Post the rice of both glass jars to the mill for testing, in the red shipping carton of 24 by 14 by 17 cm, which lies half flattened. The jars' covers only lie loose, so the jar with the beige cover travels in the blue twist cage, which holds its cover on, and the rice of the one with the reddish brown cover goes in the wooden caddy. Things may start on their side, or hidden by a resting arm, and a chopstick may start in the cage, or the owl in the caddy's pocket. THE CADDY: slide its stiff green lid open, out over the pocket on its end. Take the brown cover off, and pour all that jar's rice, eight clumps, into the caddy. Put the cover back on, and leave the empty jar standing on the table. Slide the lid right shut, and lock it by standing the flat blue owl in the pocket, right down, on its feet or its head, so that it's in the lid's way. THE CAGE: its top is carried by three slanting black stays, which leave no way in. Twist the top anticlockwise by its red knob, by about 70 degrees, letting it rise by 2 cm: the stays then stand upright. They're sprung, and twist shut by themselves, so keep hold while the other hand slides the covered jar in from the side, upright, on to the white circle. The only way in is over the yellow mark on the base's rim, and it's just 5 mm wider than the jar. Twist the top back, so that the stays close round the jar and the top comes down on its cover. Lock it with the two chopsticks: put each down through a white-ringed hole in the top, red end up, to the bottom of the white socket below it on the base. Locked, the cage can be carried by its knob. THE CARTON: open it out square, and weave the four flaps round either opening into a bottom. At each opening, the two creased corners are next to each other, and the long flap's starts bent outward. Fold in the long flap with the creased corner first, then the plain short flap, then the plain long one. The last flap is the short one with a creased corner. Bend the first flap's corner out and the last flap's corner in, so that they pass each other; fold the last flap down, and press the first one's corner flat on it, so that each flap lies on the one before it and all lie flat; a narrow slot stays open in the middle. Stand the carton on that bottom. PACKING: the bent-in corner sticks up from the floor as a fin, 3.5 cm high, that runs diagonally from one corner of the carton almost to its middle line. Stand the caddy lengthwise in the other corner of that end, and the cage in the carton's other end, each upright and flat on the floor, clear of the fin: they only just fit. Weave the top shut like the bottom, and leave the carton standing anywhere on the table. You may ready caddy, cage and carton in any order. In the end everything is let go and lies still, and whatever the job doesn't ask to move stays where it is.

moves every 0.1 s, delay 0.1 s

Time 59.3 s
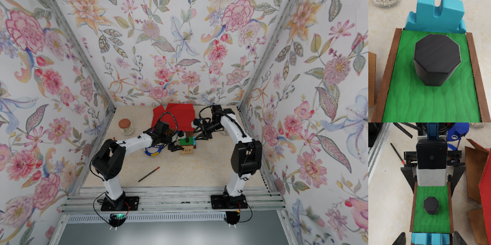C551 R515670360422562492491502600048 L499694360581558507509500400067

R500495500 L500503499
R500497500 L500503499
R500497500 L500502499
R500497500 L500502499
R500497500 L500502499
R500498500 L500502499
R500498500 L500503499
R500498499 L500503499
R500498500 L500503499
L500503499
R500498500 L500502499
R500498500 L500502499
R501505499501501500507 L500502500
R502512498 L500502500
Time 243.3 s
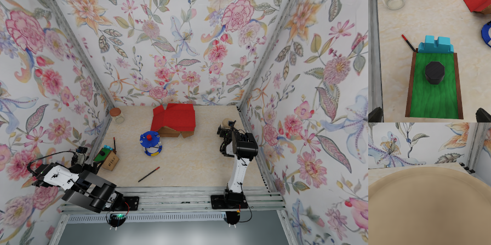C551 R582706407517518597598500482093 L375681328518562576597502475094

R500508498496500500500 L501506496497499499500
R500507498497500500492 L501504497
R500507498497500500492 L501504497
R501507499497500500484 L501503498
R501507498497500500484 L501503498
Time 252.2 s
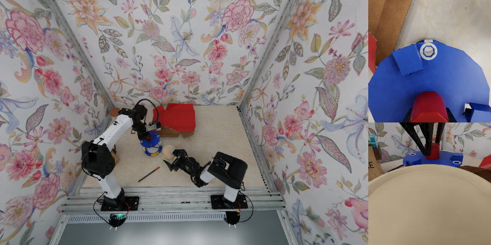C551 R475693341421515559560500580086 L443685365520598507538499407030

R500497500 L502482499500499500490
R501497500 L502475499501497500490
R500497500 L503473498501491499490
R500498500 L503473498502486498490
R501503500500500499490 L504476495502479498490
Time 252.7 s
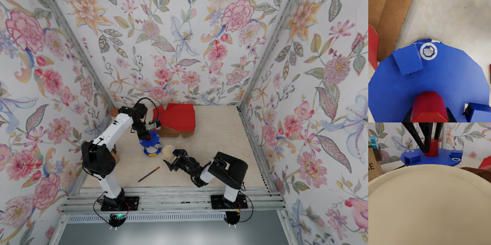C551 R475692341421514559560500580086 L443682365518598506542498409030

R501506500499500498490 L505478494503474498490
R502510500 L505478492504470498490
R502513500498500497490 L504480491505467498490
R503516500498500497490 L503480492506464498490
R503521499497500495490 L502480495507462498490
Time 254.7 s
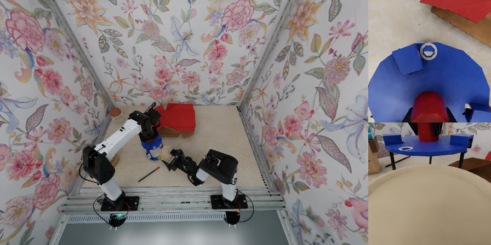C551 R472699343420517558559500581086 L449680359493598519588497547030

R503517500497500496490 L489502501499488505490
R503517500497500496490 L490502500499493504490
R503517500497500496490 L491502499499496504490
R503517500497500496490 L491502499499497504490
R503516500497500496490 L492502499498498504490
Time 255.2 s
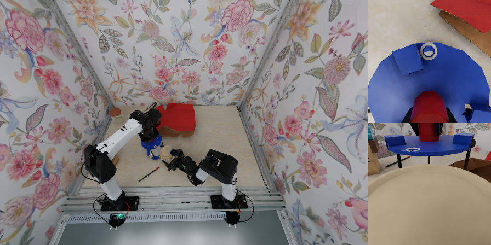C551 R472699343420517558559500581086 L448680360491598519583497556030

R503514500498500496490 L492502499498498504490
R502509500498500497490 L492502499498498504490
R502507499 L492502499498498504490
R502507499 L492502499498498504490
R502507499 L492502499498499504490
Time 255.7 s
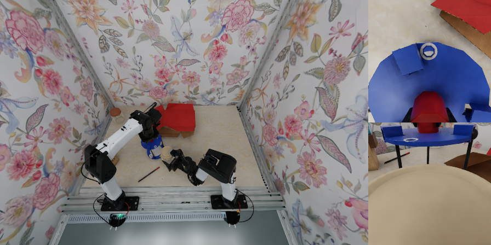C551 R472701343421519558559500581086 L448680360490598519582497557030

R502507499 L492502499498499504490
R502507499 L492502499498499504490
R502507499 L492502499498499504490
R502507499 L492502499498499504490
R502507500 L492502499498499504490
R502507499 L493501499498499504490
R502507499 L494501499499499503490
R502507499 L495501499
R502507499 L496501500
R502507499 L496501500
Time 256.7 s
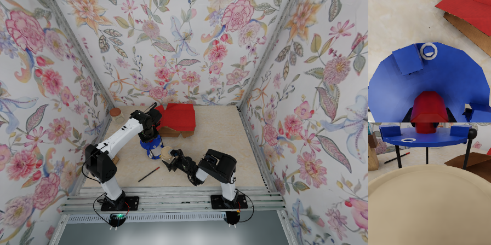C551 R472701343421519558559500581086 L447680360488598518582500557030

R502507499 L497501500
R502506500 L497501500
R501504500 L497501500
R501503500 L497501500
R500502499 L497501500
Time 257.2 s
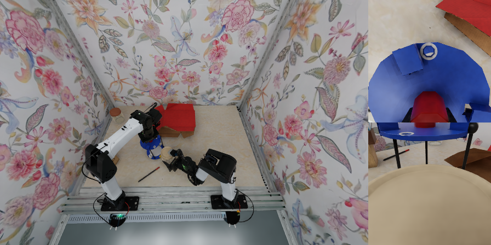C551 R472702343421522558559500581086 L447680360488598518582500557030

L497501500
L497501500
L498501500
L498501500
L498501500
L498501500
R500501503500498500490 L498501500
R499500507500495500490
R498500509500492500490
R496499510501491500490
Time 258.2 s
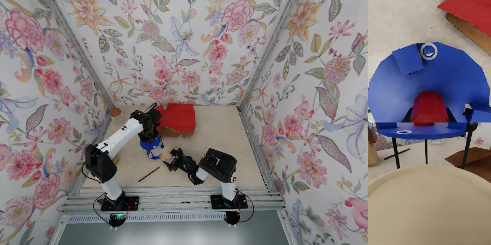C551 R473703344420522556557500582086 L447680360487598518582501558030

R492499507501491500490
R490500504500491500490
R488501503500493500490
R488501503500495500490
R488501504500497500490
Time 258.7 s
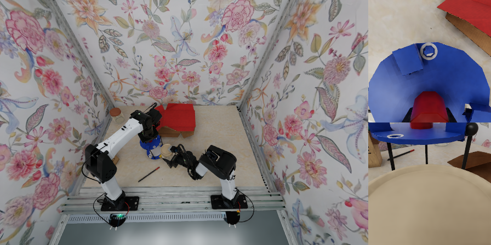C551 R471702348416521550551500586086 L447680360487598518582500558030

R488501505
R491500503
R494500502
R497501500
R498500501
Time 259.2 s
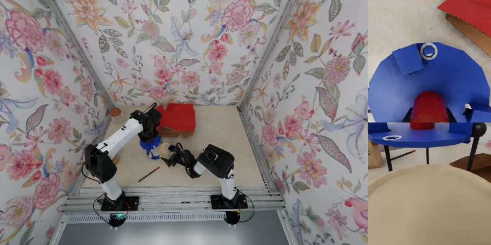C551 R468703349416522549550500586086 L446680360487598518582500558030

R498500500
R497499500
R497499500
R498499501
R498499501
R497499500
R497499500
R497499500
R498499501
R498499501
R498499501
R497499500
R497499500
R497499500
R498499500
R498499500
R498499501
R498499501
R498499501
R498499500
R498498500
R498499500
hold
R499499501
R494499503
R490498505
R486498506
R486499506
R486501505
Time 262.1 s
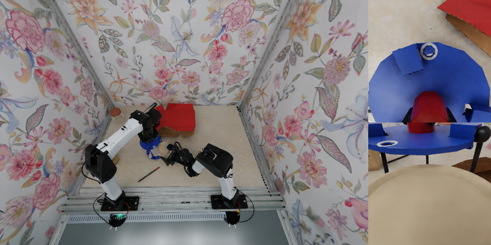C551 R465702352415521549550500587086 L446680360487598518582500558030

R487503505
R488503506
R488503506
R488502506
R487501506
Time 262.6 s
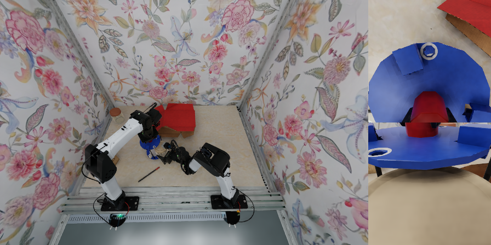C551 R460703354415521548549500587086 L446680360487598518582500558030

R489502505
R491504505
R494507504
R495509503
R497507502
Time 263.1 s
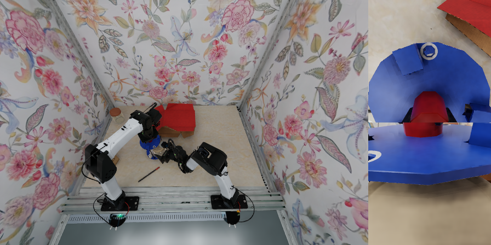C551 R456704355414521547548500588086 L446680360487598518582500558030

R498506501
R500506500
R500505500
R500506500499502499514
R500505500499502499510
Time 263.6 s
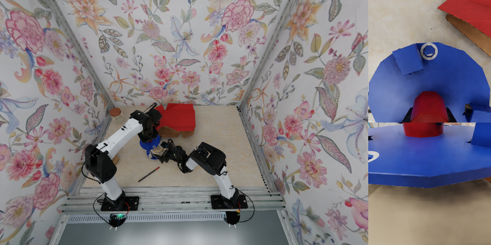C551 R456704356414520547548500588086 L446680360487598518582500558030

R500506500499502499508
R503509502498503497500
R504512502497503497500
R504512502497503496500
R506519500496503494500
R509526498494503492500
R518530493493503491500
R527534487492503489500
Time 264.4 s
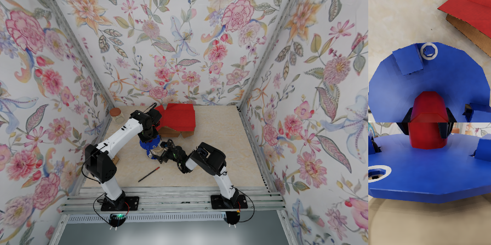C551 R455702355413518547547500588094 L446680360487597518582500558030

R538534480492503489500
R542525476493502492500
R539510478496502495500
R534501482498502498500
R526499487
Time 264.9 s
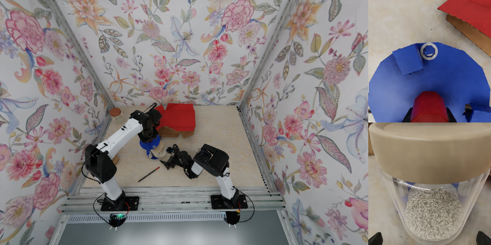C551 R467710348416528547549501587095 L446680360487597518582500558030

R520500489
R513503493498500499494
R509504495498500498494
R507504497498500499460
R506504497498500498460
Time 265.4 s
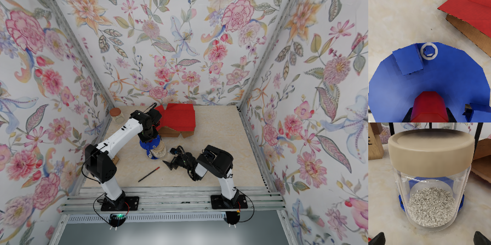C551 R471707346416524548550500587080 L446680360487597518582500558030

R504503498498500498470
R502503498498500498489
R502501499499500499495
R502498499500500500500
R502500499
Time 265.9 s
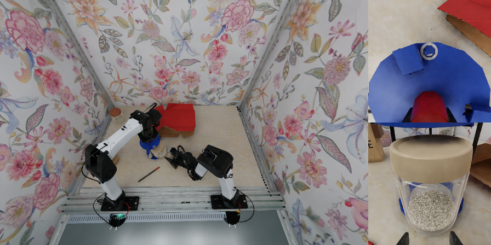C551 R471705347415522549550500587041 L446680360487597518582500558030

R503502498
R503505498498500498500
R503506498497500497500
R504507498497500497500
R504507498497500497500
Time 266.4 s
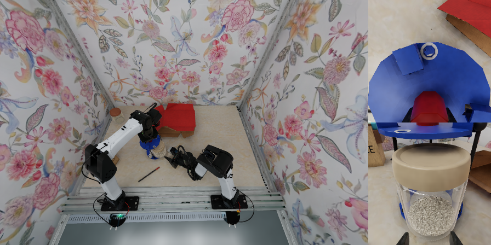C551 R470704347415520549550500587041 L446680360487597518582500558030

R504508498497501497500
R504508498497501497500
R504508498497501497500
R505508498497501496500
R505508498497501496500
R505508498497501496500
R505509498497501496500
R505510498497501496500
R504510498497501496500
R504510498497500496500
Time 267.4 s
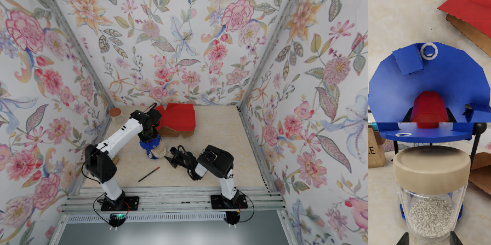C551 R470703347415519549549500587041 L446680360487597518582500558030

R499510501497500497500
R495509504498501498500
R490508507
R488512508
R490518507497501496500
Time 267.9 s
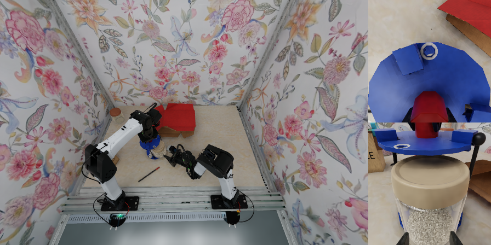C551 R468701349414516549549499587041 L446680360487597518582500558030

R491522505496501495500
R491522505495501495500
R491522505495501494500
R490523504495501494500
R491523504495501494500
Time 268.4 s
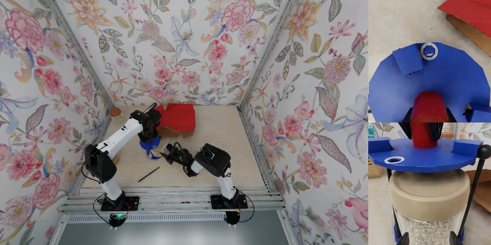C551 R463700352414515549549499587041 L446680360487598518582500558030

R490524504495501494500
R491524504495501494500
R490525504494501493500
R490525504494501493500
R494525502494501493500
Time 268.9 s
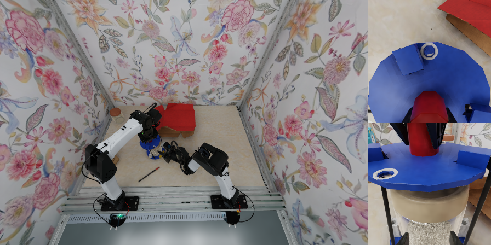C551 R458699355414514549549499587041 L446680360487598518582500558030

R498526500494501493500
R501527498494501493500
R501526498494501494500
R501524498495501494500
R501522498495501495500
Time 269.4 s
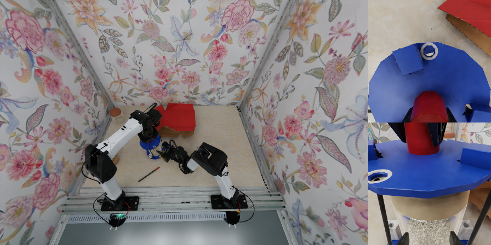C551 R457700355414516549549499587041 L446680360487598518582500558030

R501521498496501495500
R501521498496501495500
R501521498496501495500
R501521498496501495500
R501520498496500495500
R501520498496501495500
R501518498496500496500
R500514498497500497500
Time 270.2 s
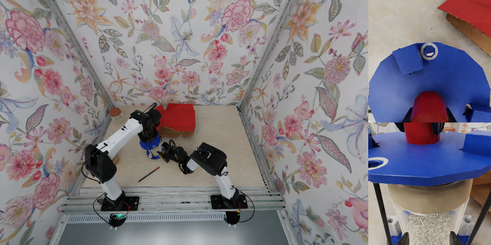C551 R457702355415518549550499587041 L446680360487598518582500558030

R500513499497500497500
R501512499497500497500
R500511499497500497500
R501512498497500497500
R500511499498500498500
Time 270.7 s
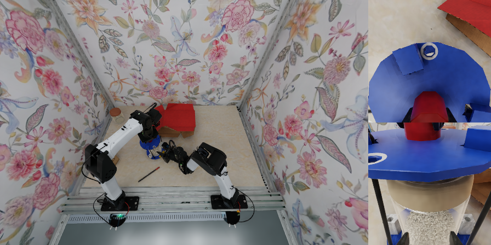C551 R457703355415519549550499587041 L446680360487598518582500558030

R500511499498500498500
R500510499498500498500
R500510499498500498500
R500509499
R500509499
R500509499
R500509499
R500509499
R500508499
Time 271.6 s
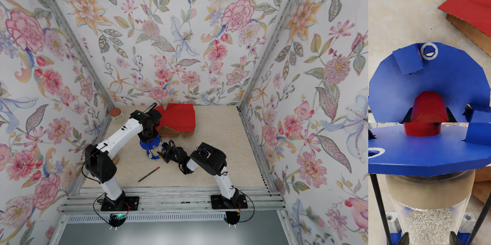C551 R457704355415519549550499587041 L446680360487598518582500558030

R500507499
R500507499
R501507499
R500506499
R500506499
R500506499
R501506499
R501506499
R500505499
R500505499
R500505499
R501504499
R500504499
R500503499
R509502494499500499518
R518500489499500499518
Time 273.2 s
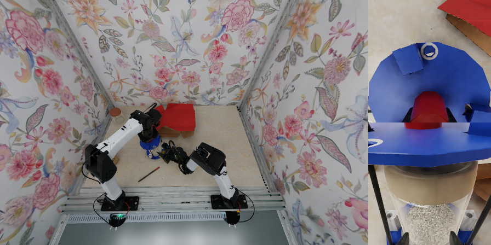C551 R457705355415520549549499587045 L446680360487598518582500558030

R530496482499501499519
R537484479501501501510
R539470479503500505513
R539466480504500506509
R527473488504500505505 L502500500
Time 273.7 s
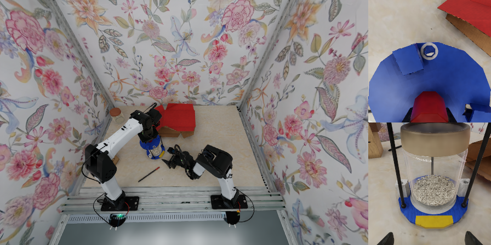C551 R470707347416527548550500587074 L446680360487598518582500558030

R513481493503499504500 L503500500500499500490
R503487497503499504500 L505500499
R503491498502499503500 L507500499
R503491498502499503500 L509500499
R503493498 L510500499501501499490
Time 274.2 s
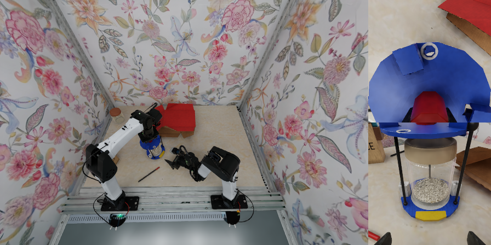C551 R474703345416523549551500586076 L447680360486598517581501558030

R503493498 L510500499501504499490
R503494498 L509500500501507499490
R503494497 L509500500501513499490
R503494498 L509501500501519499490
R503494498 L509501500501517499490
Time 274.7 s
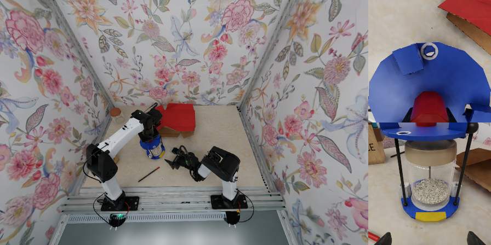C551 R474702345416523549551500586076 L447680360486598517583502556030

R503494498 L509501499501513498490
R503494497 L510500498501510498490
R503494498 L510500498501508498490
R503494498 L510500498501508498490
R503494499 L510500498501508498490
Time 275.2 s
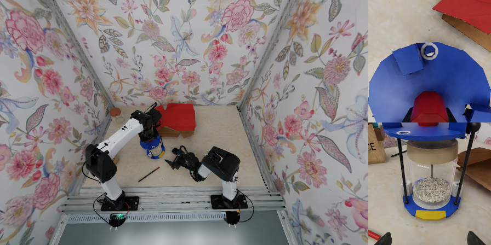C551 R474702345416523549550500586076 L446680360486597518586503551030

R503494499 L510500498501508498490
R503494499 L510500498501508498490
R502494499 L510500498501508498490
R503495499 L510500498501508498490
R503495499 L510500498501508498490
R503494499 L510500498501508498490
R503495499 L510500498501508498490
R503495499 L509500498500507498490
R502495499 L509500498500506498490
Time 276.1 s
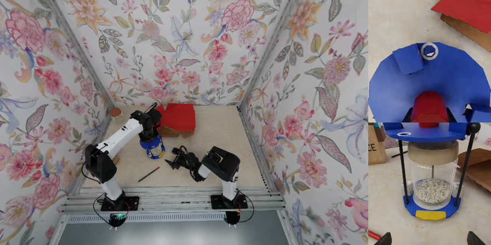C551 R474702345416523549550500587076 L447680360487597519587502549030

R502495499 L509500496500504497490
R503495499 L509500496499502497490
R502495499 L509500495499502497490
R502495499 L509500495499502497490
R502495499 L509500495499502497490
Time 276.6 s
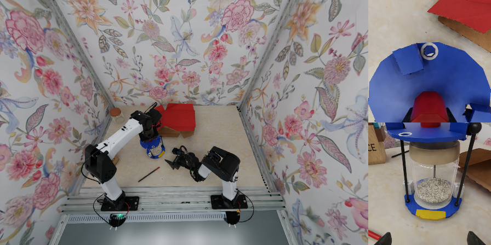C551 R474702345416523549550500587076 L447680361487597520589502546030

R502495499 L509499495500502496490
R502495499 L509499495501501494490
R502495499 L509498495501501493490
R502495500 L509498496501501491490
R501495500 L509498496501500491490
R500496500 L509498496501499490490
R500496500 L509498496501499491490
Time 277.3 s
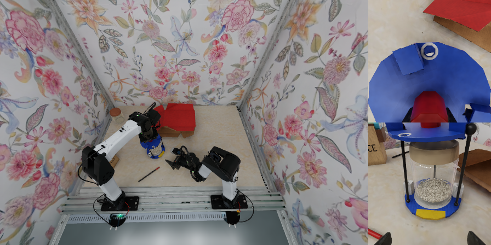C551 R475702344415522549550500587076 L447680361490597523590499543030

R500496500 L508498497500498492490
R500496500 L508499498500497493490
R500497500 L507499499500497494490
R500497500 L507499499500497494490
R500497500 L507499499500497494490
R500498500 L507499499500497494490
R501498500 L507499499500497494490
L507499499500497494490
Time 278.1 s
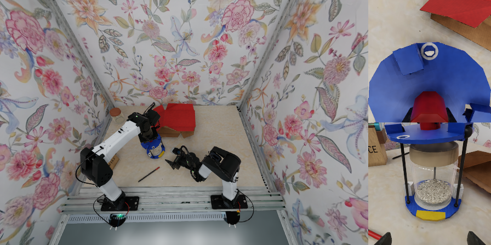C551 R475701344415521549550500587076 L447680360492597524591497541030

L507499499500497494490
L507499499500497494490
L507499499500496494490
L507499499500496494490
L507499499500496494490
L507499499500496494490
L507499499500496494490
L505500499499502496490
L504502499499508499490
L504502499498514501490
L503503499498518503490
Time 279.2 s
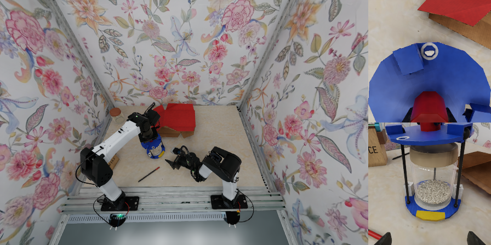C551 R475701344415521549550500587076 L448680360493597524593497537030

L500504499497520504490
L498505499497522506490
L497505499497524506490
L497506498497526506490
L496507498498527505490
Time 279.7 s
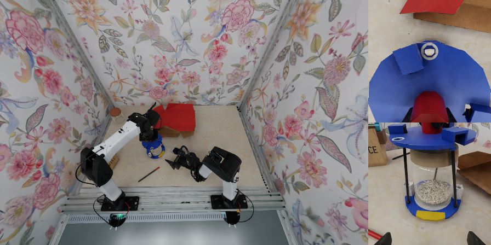C551 R475701344415521549550500587076 L449681360496597523599501511030

L496507498498528503490
L496508499498528503490
L496509499498527503490
L496509499498525502490
L496509500499524501490
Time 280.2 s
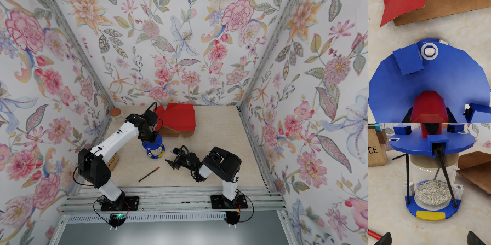C551 R475701344415521549550500587076 L449682359502597522597503475030

L497509500499521500490
L498508500499518500490
L499507500498513500490
L500506500498510500490
L500505499498505499490
